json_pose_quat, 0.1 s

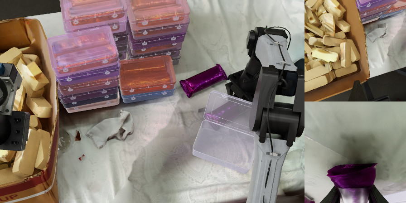R 405 -331 14, -10 21 -97, -94 -34 2, 42. L 290 210 298, 43 -14 -89, -31 -95 0, 0. Camera -95 32 929, 52 -12 -84, -22 -98 0
{"right": {"position": [0.405, -0.331, 0.014], "rotation": [0.059, -0.811, 0.573, 0.102], "gripper": 0.042}, "left": {"position": [0.290, 0.210, 0.298], "rotation": [0.038, 0.960, -0.155, 0.229], "gripper": 0.000}}

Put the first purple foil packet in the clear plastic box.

{"right": {"position": [0.416, -0.339, 0.037], "rotation": [0.075, -0.704, 0.701, 0.085], "gripper": 0.036}, "left": {"rotation": [0.039, 0.960, -0.155, 0.229]}}
